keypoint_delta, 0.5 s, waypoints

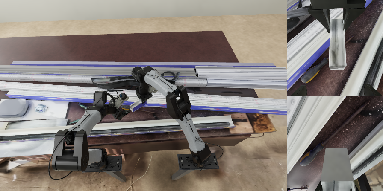R -26 821 518, -13 99 -10, 57 -1 -82, 30. L -131 788 447, 61 65 45, 58 2 -82, 76. Camera 974, -2 83 56, 100 2 0

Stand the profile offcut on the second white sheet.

R501496500514500477480501527 L503500509506497488505503498
